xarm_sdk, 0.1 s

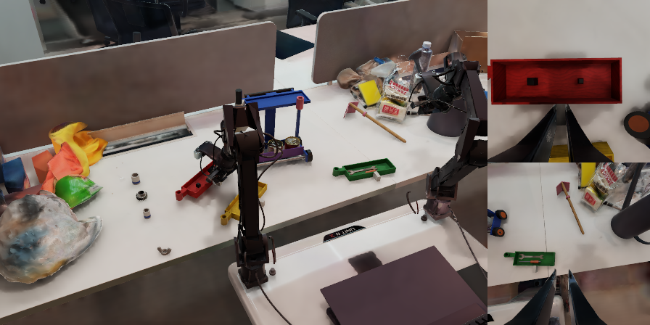R 214 -380 226, 56 -6 -82, -11 -99 0, 17. L 376 258 38, 33 22 -92, 55 -83 0, 12. Camera -663 619 930, 73 -32 -60, -40 -92 0
right.set_servo_cartesian([213.7, -380.1, 225.6, -179.8, -34.6, -6.7])
right.set_gripper_position(165)
left.set_servo_cartesian([376.1, 258.1, 37.6, -179.8, -23.3, 33.5])
left.set_gripper_position(115)

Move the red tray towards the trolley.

right.set_servo_cartesian([213.8, -380.1, 225.5, -179.9, -34.7, -6.7])
right.set_gripper_position(158)
left.set_servo_cartesian([375.2, 258.4, 38.7, -180.5, -24.9, 37.3])
left.set_gripper_position(0)
